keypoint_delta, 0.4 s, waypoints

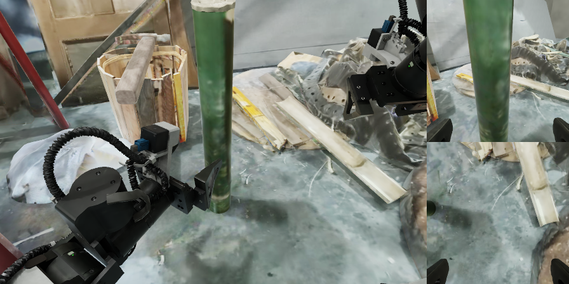R 277 268 385, -5 90 44, 100 0 10, 94. L -44 316 336, 56 -4 83, 83 0 -56, 94. Camera 581, -2 65 76, 100 3 0

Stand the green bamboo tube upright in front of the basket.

R500500500 L500501501497501501505502497
